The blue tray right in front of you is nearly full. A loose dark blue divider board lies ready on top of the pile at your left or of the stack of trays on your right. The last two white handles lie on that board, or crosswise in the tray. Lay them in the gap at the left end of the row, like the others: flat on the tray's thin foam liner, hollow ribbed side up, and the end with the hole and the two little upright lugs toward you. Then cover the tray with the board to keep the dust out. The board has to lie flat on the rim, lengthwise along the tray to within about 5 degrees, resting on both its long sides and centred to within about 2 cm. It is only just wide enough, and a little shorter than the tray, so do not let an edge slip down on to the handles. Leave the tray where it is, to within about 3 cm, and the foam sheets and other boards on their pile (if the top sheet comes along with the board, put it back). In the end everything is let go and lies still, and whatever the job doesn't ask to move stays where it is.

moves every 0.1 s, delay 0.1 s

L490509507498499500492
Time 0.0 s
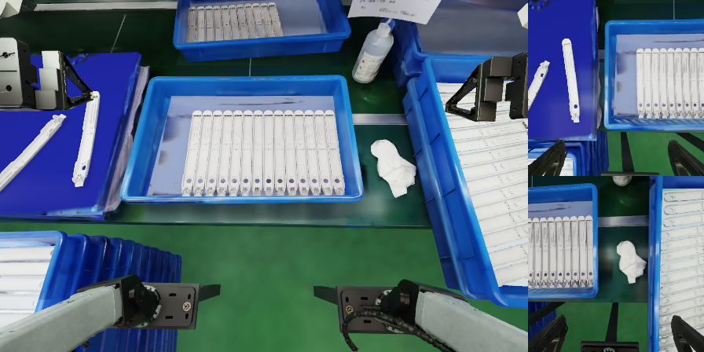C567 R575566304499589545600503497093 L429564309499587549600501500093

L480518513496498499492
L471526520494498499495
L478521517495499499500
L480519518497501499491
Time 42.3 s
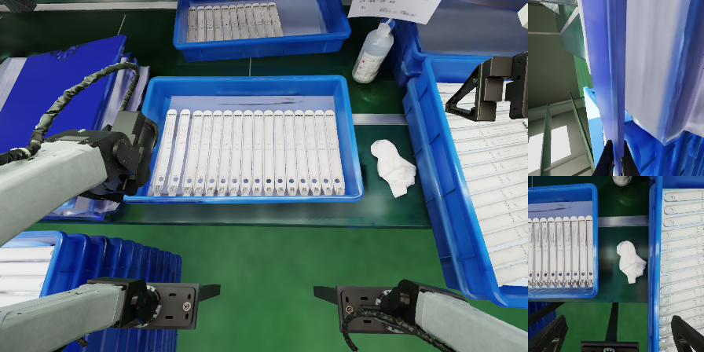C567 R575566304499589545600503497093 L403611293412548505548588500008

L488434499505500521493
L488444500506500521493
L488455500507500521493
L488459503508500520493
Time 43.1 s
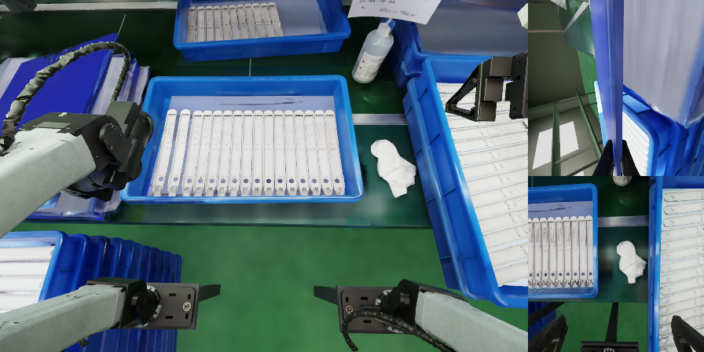C567 R575566304499589545600503497093 L403602291411545503545589497008

L491471505506501517493
L492477503504501515493
L493482502502500513493
L494485501501500511493
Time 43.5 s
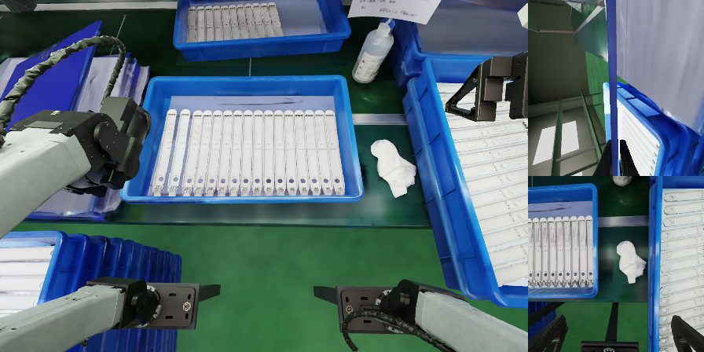C567 R575566304499589545600503497093 L402598292408539505539592502007

L495488501501500509494
L496491501500500507494
L497494501500500505494
L498497501500500503494
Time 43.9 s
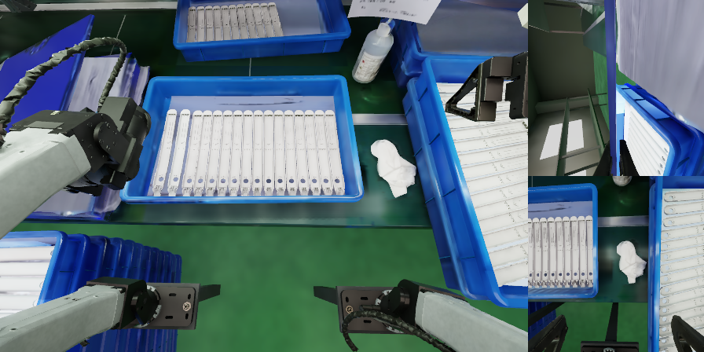C567 R575566304499589545600503497093 L401595293406533506533594503007

hold
hold
hold
L500502500
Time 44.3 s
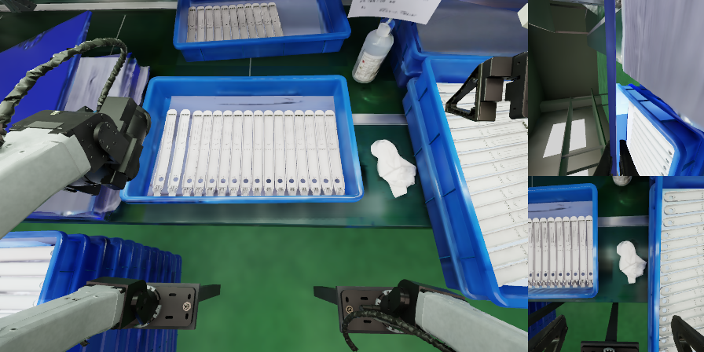C567 R575566304499589545600503497093 L401594293405530506531595503007

L501502500
L501502500
L500502500
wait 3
L507494507499508502494
L513486514499516504494
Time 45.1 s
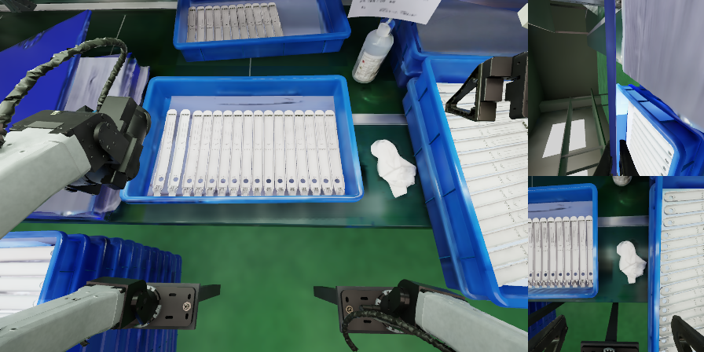C567 R575566304499589545600503497093 L401594293405530507531595503007

L519483518499523505494
L521481520501525505494
L519484520502525504494
L517488521501526503494
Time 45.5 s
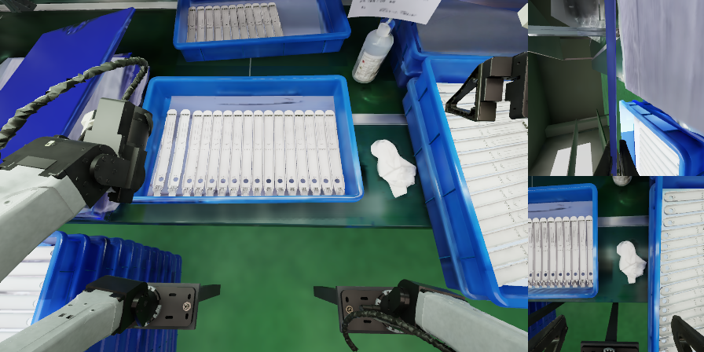C567 R575566304499589545600503497093 L406591297408528527528596494007

L518492522502527501494
L522493526502529499494
L526493530503532497494
L529493530504534496494
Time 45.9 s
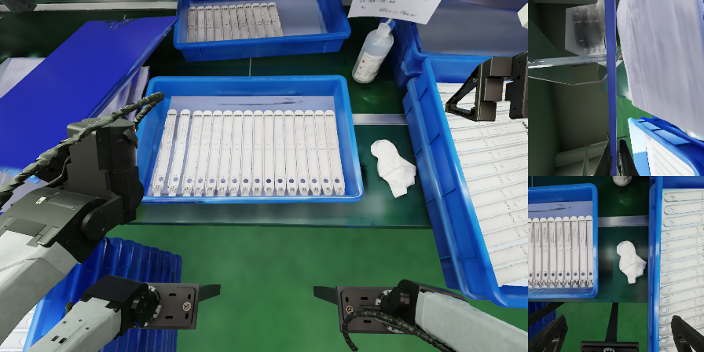C567 R575566304499589545600503497093 L410590299415525546521597486007

L530493529505535496494
L532491528506536495494
L535490527507537495494
L536489526507537495494
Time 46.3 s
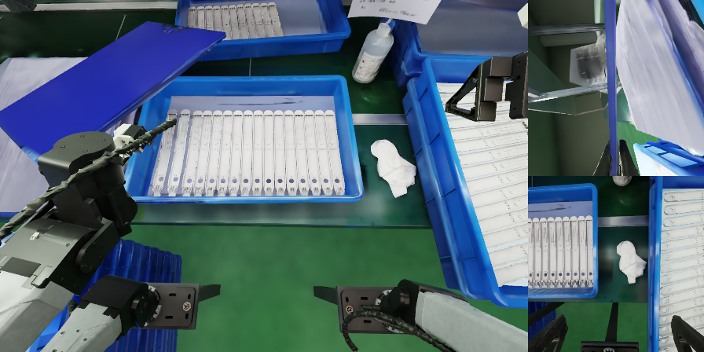C567 R575566304499589545600503497093 L415591302430528566517596477007

L537488523508537495494
L538487522508538495494
L540486519508539495494
L541484518509540495494
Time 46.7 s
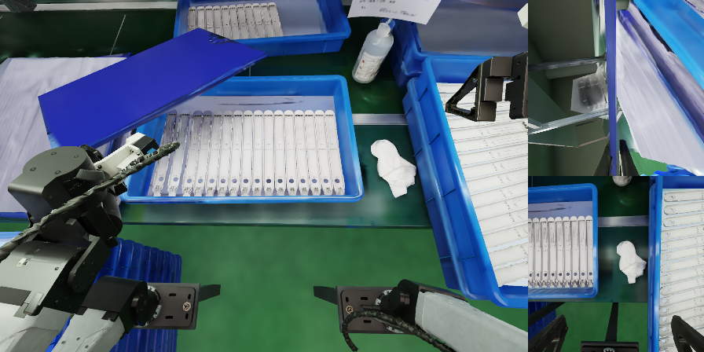C567 R575566304499589545600503497093 L420593305449531580513595471007

L543485516509542495494
L544487514509543496494
L547490511507542496494
L550491509506541496494
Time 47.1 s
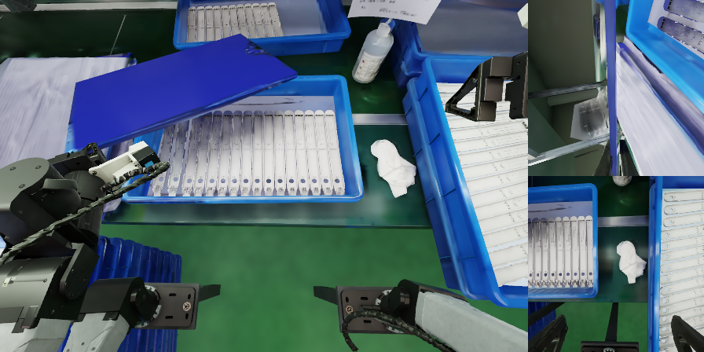C567 R575566304499589545600503497093 L423594306470533589510594468007

L550489507506538496494
L545490505506533497494
L539490504507529497494
L534490502507526497494
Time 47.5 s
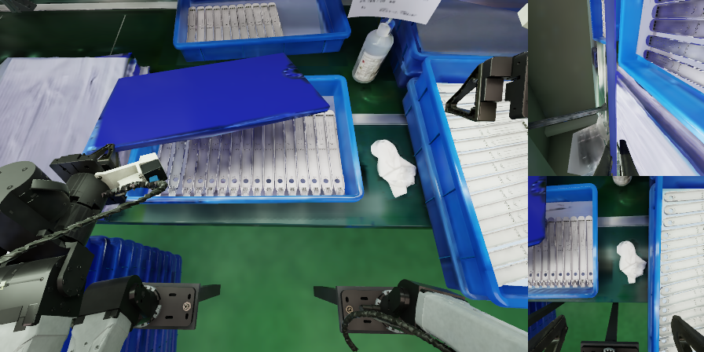C567 R575566304499589545600503497093 L430596307491536593505593464007

L531490501506524497494
L531491500506524496494
L532492500506524496494
L530491501506522496494
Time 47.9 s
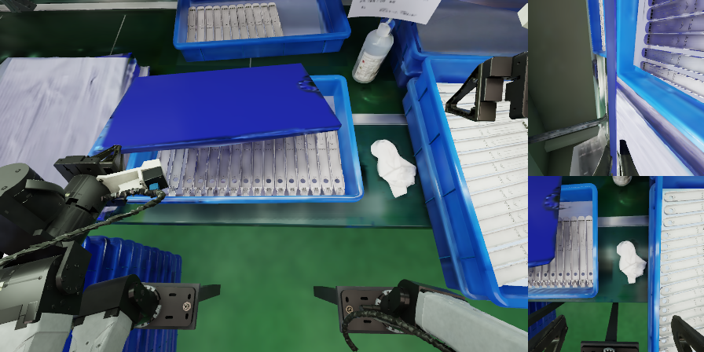C567 R575566304499589545600503497093 L432597306500537593501593463007

L527490501506519497494
L525488501507516497494
L523488501507515497494
L523488501507515497494
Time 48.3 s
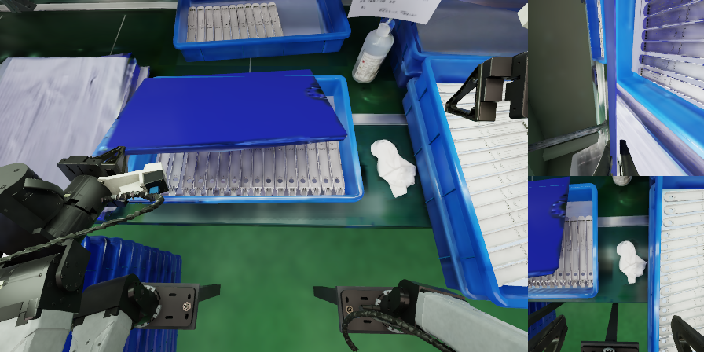C567 R575566304499589545600503497093 L434598306504538593500593462007

L523488501507515497494
L522488501507514497494
L519488501506512497494
L516489501505510497494
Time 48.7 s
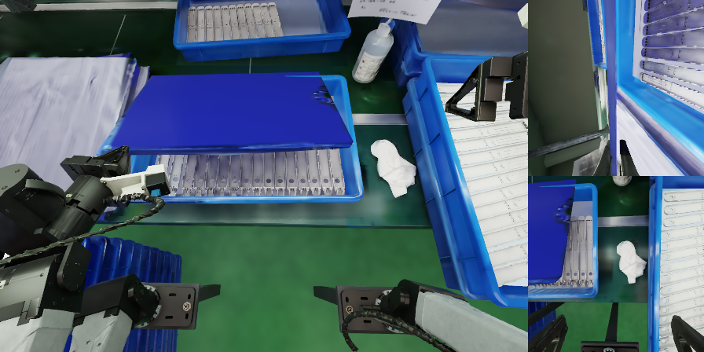C567 R575566304499589545600503497093 L436597307509536593499593464007

L513491500504508497494
L510494500502506497494
L507497499501504498494
L503499499
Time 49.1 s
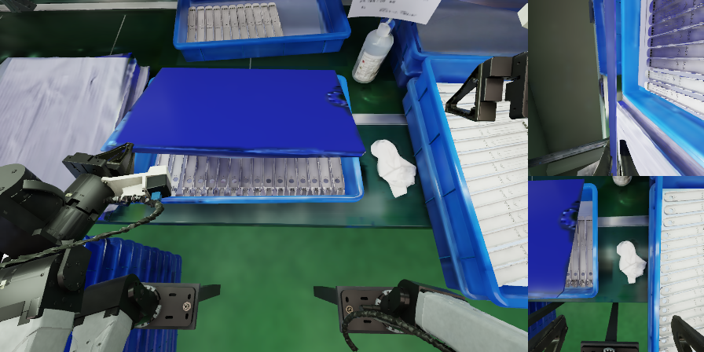C567 R575566304499589545600503497093 L439595307516532593498595467007

hold
hold
hold
hold
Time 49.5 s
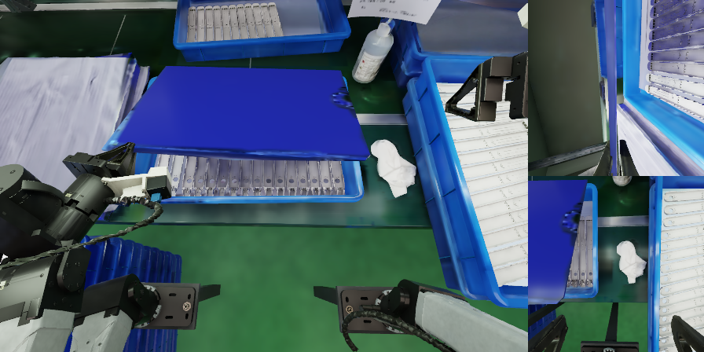C567 R575566304499589545600503497093 L440595307518532593498595468007

hold
hold
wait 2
L497510498
L494519495500500500494
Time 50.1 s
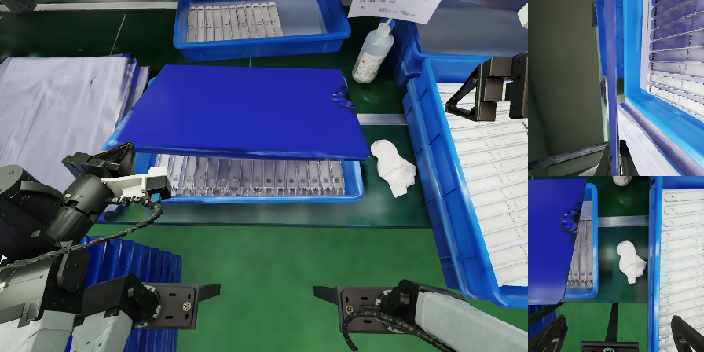C567 R575566304499589545600503497093 L440594307518531593498595469007

L495525494
L499526495
L504523494497504502507
L504523493495504503500
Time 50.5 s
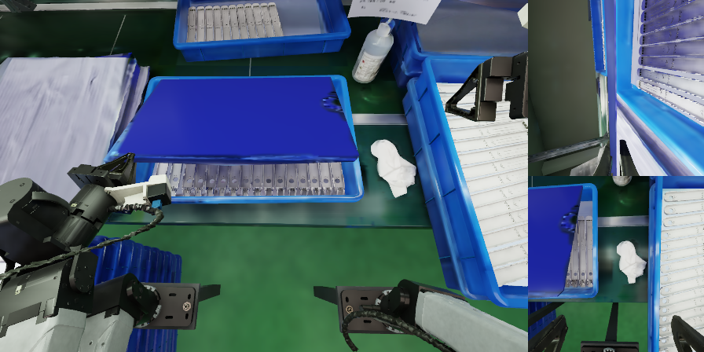C567 R575566304499589545600503497093 L437602305515533593500594466007

L504529490490504503509
L504540487486504503500
L504549485481503503514
L503557483478503503500
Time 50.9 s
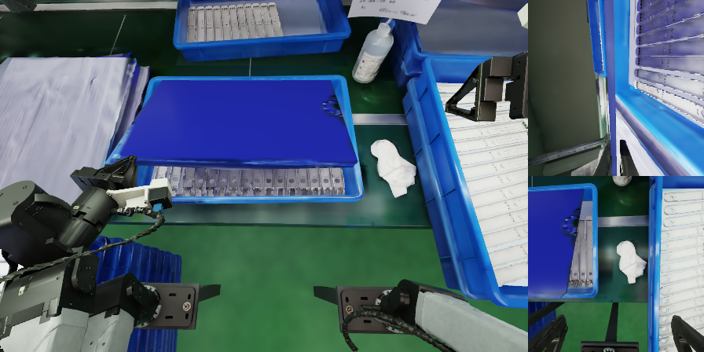C567 R575566304499589545600503497093 L437604304516535592499594465010

L502558484477502503500
L501552485479502504493
L500544487482502505493
L500538488484501505504
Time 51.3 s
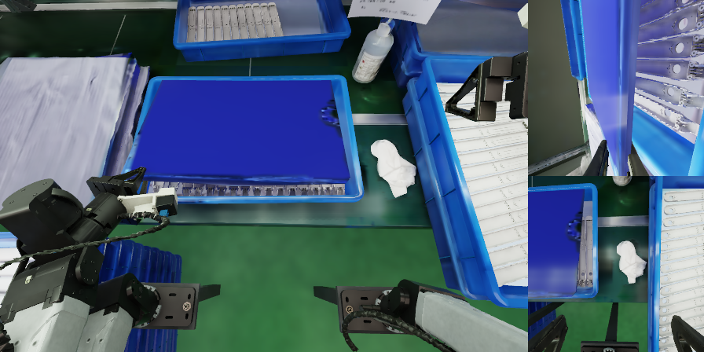C567 R575566304499589545600503497093 L437615302517549585499587450016

L501535489486502505508
L501532490487502505505
L500530490488501505500
L500525490490501505500
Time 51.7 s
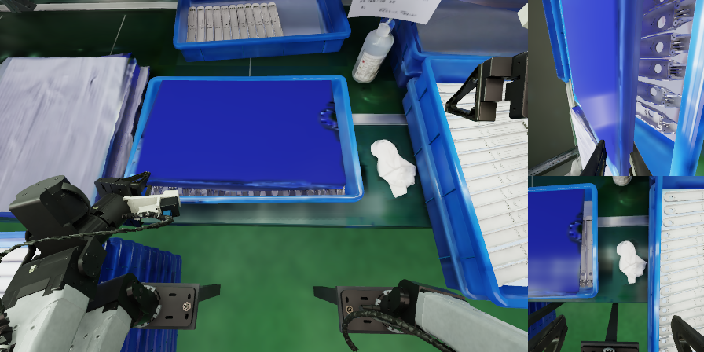C567 R575566304499589545600503497093 L437620301517557581498582443022

L500523491491502505500
L500524491491502504500
L500526491490502504500
L501523492491502504500
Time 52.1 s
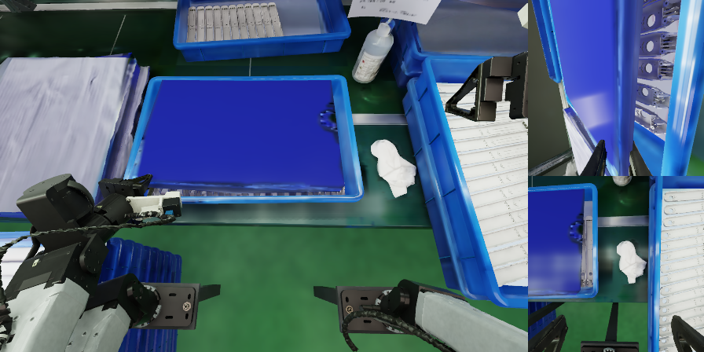C567 R575566304499589545600503497093 L437623301516560578497579439022

L501519492493502504500
L501515492495502504500
L501514492495502504500
L501515491495502504500
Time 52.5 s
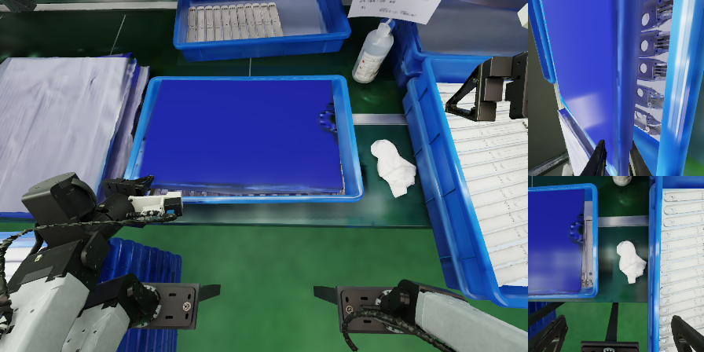C567 R575566304499589545600503497093 L437625301516562577497578437022

L501516491494502504500
L501514492495502503500
L501510494496501502500
L501507495497501501500
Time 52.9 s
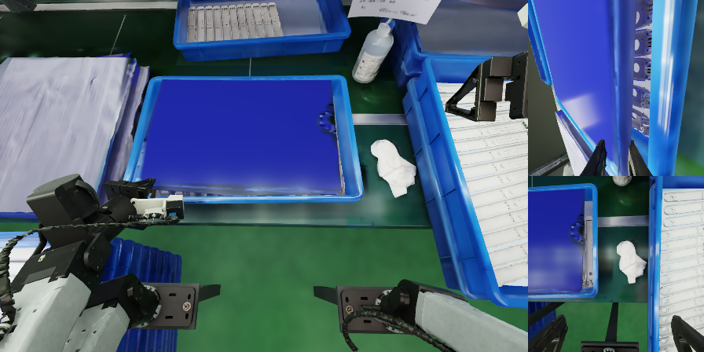C567 R575566304499589545600503497093 L437627300515564575494577436022

L501505496
L501504497
L500503497
L500503498
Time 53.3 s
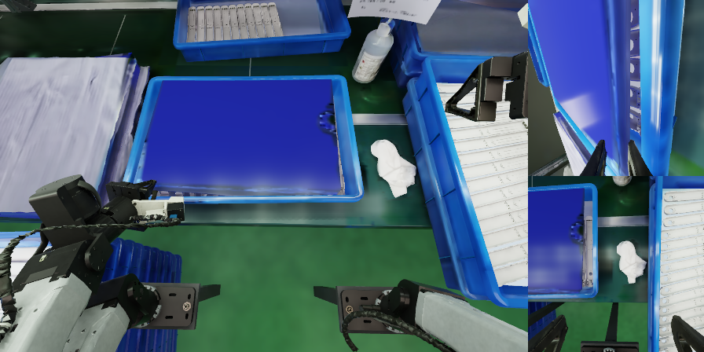C567 R575566304499589545600503497093 L437628299515565574493576435022

L501503498
L501503498
L501502498
L500502498
L501502498
L501502498
L501502498
L501502498
L501500500499500499512
L502498502499500499512
L500493494498500499507
L497489486497499499500
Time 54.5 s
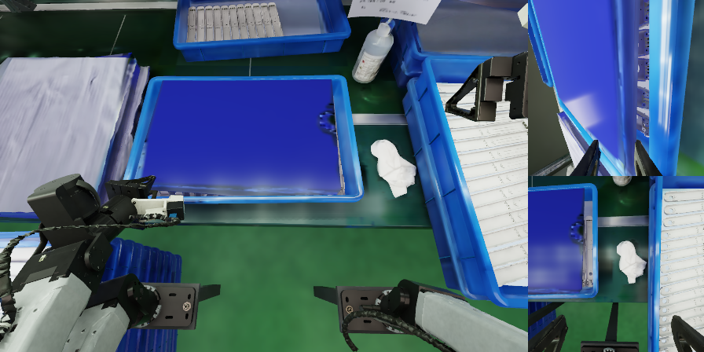C567 R575566304499589545600503497093 L437626300515564576492577437033

L496482481497499499500
L497478480497499498500
L499462490498494495516
L501449498498489492516
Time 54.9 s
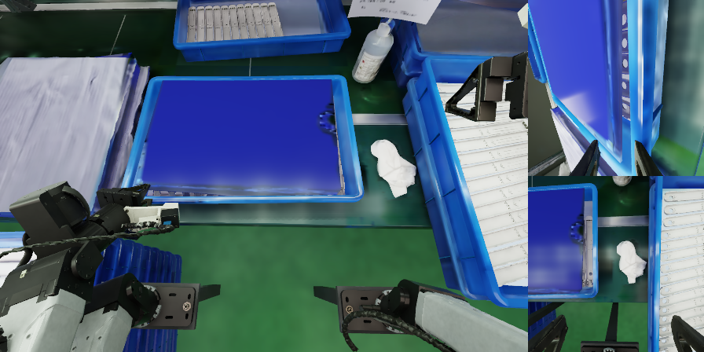C567 R575566304499589545600503497093 L436624294514568572495573432037

L501440504497483490523
L498439505496479489515
L494442505495475488522
L492445504493473487515
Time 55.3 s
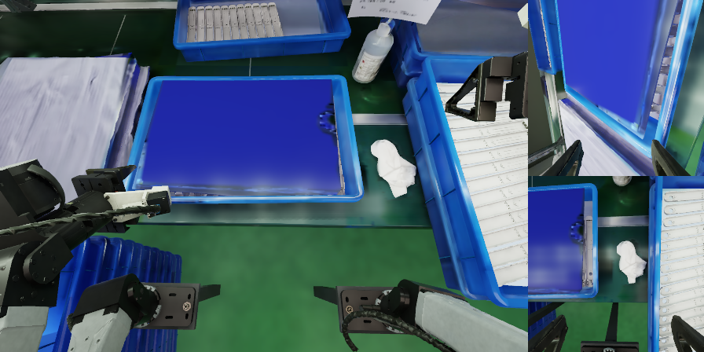C567 R575566304499589545600503497093 L438607294512569571509570430067

L492445504494472487523
L492443504495472487515
L492459503497478491508
L492476502499484495500
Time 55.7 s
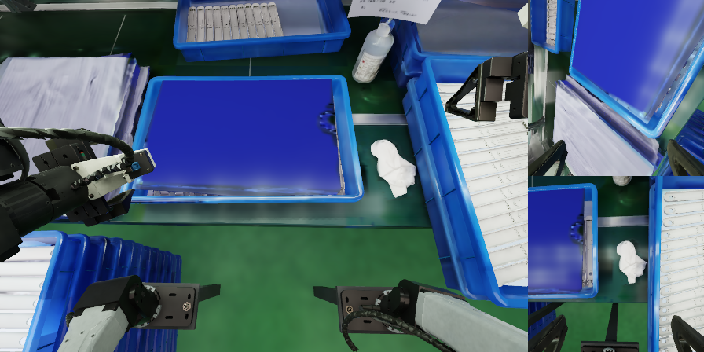C567 R575566304499589545600503497093 L437591295506574567532562428092

L494490500501490498500
L495491502503494499500
L495487506505496500500
L496486507506497501500
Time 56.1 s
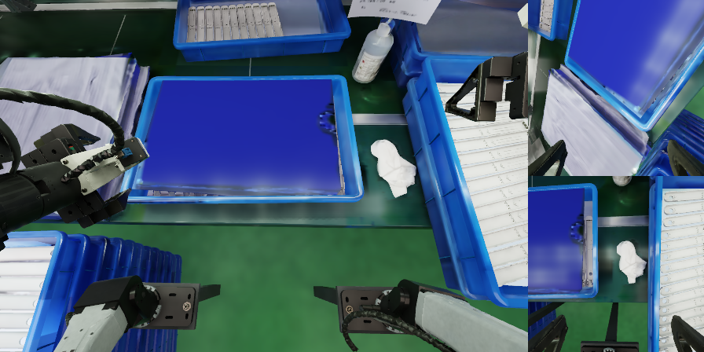C567 R575566304499589545600503497093 L437590294503578563540557428092

L497486507506498501500
L497487507506498501500
L498490506505499501500
L499493505504500501500
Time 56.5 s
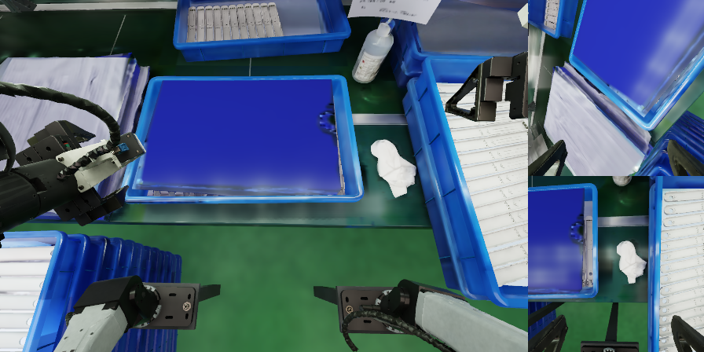C567 R575566304499589545600503497093 L436588295501576565542558431092

L500496503
L500498501
hold
hold
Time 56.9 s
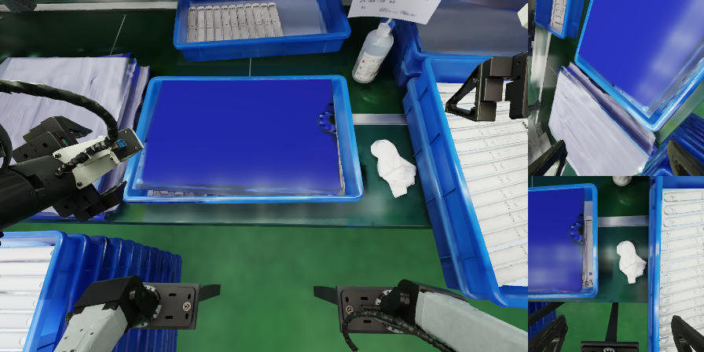C567 R575566304499589545600503497093 L435587296501575567542560432092

hold
hold
hold
hold
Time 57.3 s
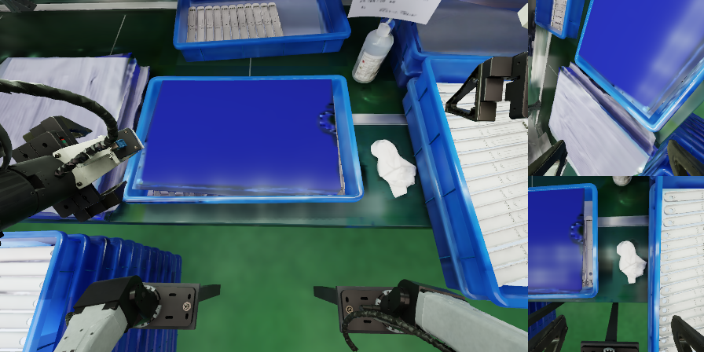C567 R575566304499589545600503497093 L435587296501574567542560432092

hold
hold
hold
hold
